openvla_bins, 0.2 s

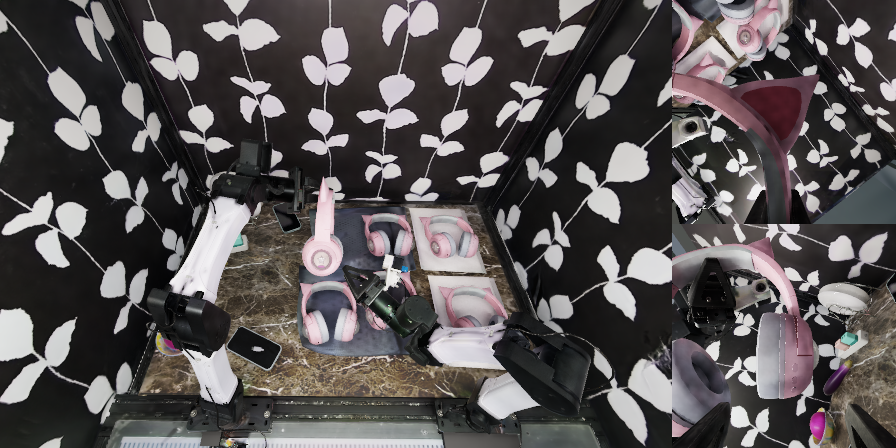R 31 124 742, -73 -62 28, 6 35 93, 79. L -21 -71 712, 92 5 40, 4 -100 2, 15. Camera 897, 2 -64 -77

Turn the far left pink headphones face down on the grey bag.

128 128 128 128 128 128 220 128 128 128 128 128 128 0
